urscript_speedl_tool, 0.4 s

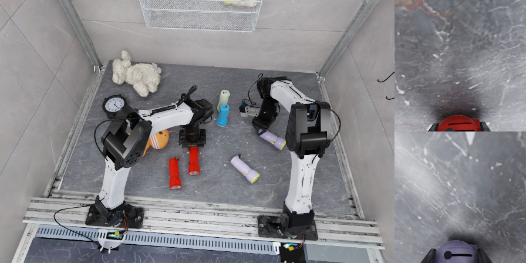R 277 818 475, -1 98 -19, 62 16 77, 37. L -9 820 392, 5 99 -12, 100 -5 0, 37. Camera 840, 0 87 50, 100 -1 0

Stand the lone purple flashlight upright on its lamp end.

speedl(in_tool([-0.013, -0.019, -0.069, -0.02, 0.01, 0.00]), a=5) # right
rq_move(255) # right
speedl(in_tool([-0.013, -0.002, -0.077, -0.01, -0.01, 0.00]), a=5) # left
rq_move(255) # left
